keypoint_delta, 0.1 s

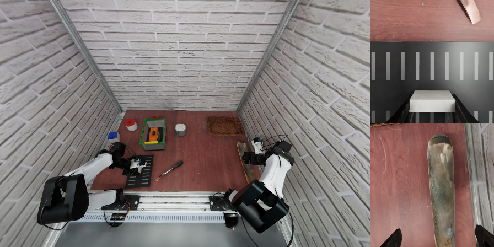R 415 668 268, 3 91 42, 100 0 -6, 94. L -299 784 234, 47 89 2, 7 -2 -100, 50. Camera 810, 1 78 62, 100 -1 0

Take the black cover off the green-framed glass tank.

R500500500504500500496500500 L501499497501499540506498459
